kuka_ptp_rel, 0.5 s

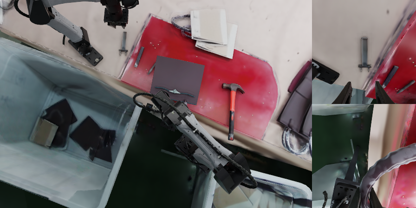R joints 84 74 55 -69 0 -26, 23 -182 82, 0 3 -100, 94 33 1, 14. L joints -31 76 64 -79 0 -71, 177 279 114, -1 1 -100, 65 -76 -1, 38. Camera -80 -195 990, 12 11 -99, 68 -73 0

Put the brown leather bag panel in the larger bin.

R: PTP_REL {A1 12.04, A2 6.65, A3 6.33, A4 1.68, A5 0.04, A6 1.95}
R: GRIP(0.0)
L: GRIP(38.4)
